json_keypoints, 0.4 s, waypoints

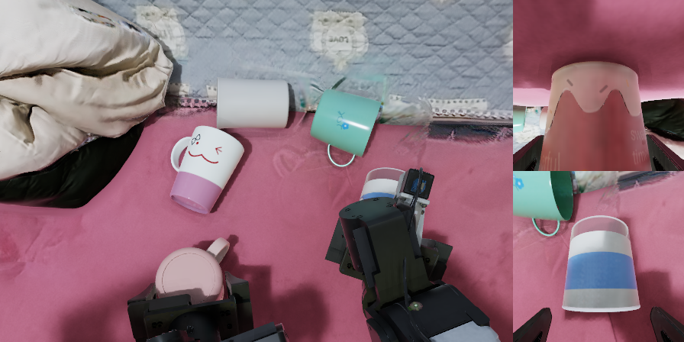R 306 -177 82, 61 -15 -78, -24 -97 0, 91. L 213 72 88, 68 22 -70, -26 96 5, 92. Camera 108 -23 744, 38 4 -92, 9 -100 0
{"right": {"points": [232.8, -159.3, 174.8, 319.4, -123.2, 81.5, 292.9, -231.4, 81.5]}, "left": {"points": [131.9, 45.1, 172.1, 198.6, 125.7, 91.1, 227.9, 18.0, 85.1]}}

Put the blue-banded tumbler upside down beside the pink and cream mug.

{"right": {"points": [262.6, -166.6, 138.9, 348.2, -130.5, 44.5, 321.5, -239.5, 45.3]}, "left": {"points": [131.9, 45.2, 172.1, 198.6, 126.1, 91.1, 227.9, 17.9, 84.9]}}
